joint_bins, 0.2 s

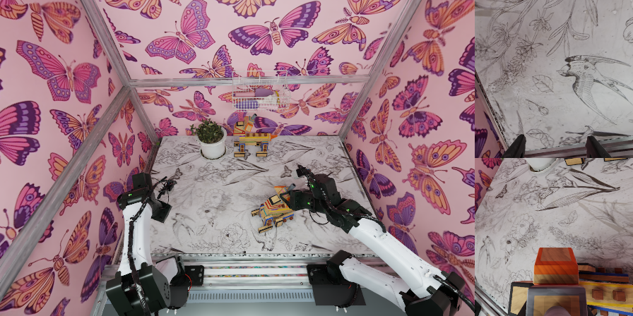R joints 32 53 47 -33 -11 26, 240 -120 210, 54 56 -63, 34 -83 -45, 31. L joints 19 63 56 -67 0 40, 205 377 146, 24 9 -97, -33 -93 -17, 49. Camera -121 59 908, 62 1 -79, -1 -100 -2

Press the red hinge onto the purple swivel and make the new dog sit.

129 128 128 128 128 128 0 128 128 128 128 128 128 137
